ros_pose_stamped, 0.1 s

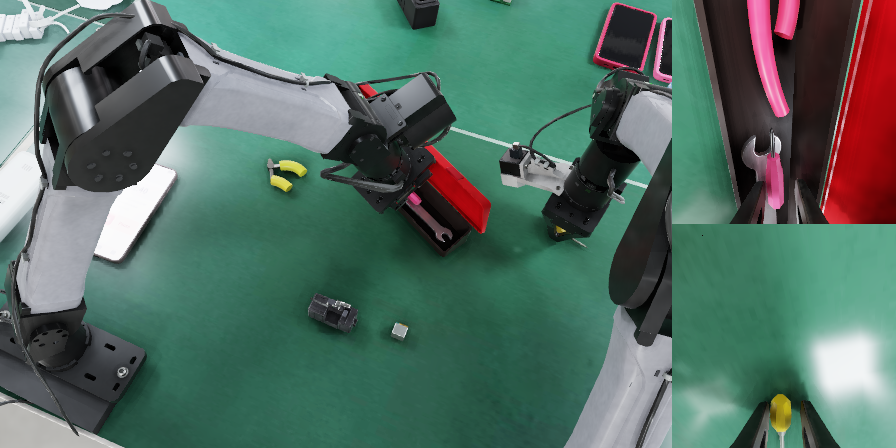R 427 -240 13, 1 0 -100, 98 -22 1, 24. L 391 -19 28, 41 -23 -88, 77 -43 47, 24. Camera -72 -96 696, 47 19 -86, 40 -92 2
right_pose: {position: {x: 0.4268, y: -0.2397, z: 0.0133}, orientation: {x: 0.781, y: 0.624, z: 0.004, w: 0.004}}
right_gripper: {position: 0.0244}
left_pose: {position: {x: 0.3913, y: -0.0192, z: 0.0278}, orientation: {x: 0.836, y: 0.493, z: 0.120, w: 0.210}}
left_gripper: {position: 0.0236}

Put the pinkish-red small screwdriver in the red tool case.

right_pose: {position: {x: 0.4249, y: -0.2397, z: 0.0123}, orientation: {x: 0.779, y: 0.626, z: 0.000, w: 0.000}}
right_gripper: {position: 0.0087}
left_pose: {position: {x: 0.3895, y: -0.0169, z: 0.0281}, orientation: {x: 0.839, y: 0.489, z: 0.121, w: 0.206}}
left_gripper: {position: 0.0266}
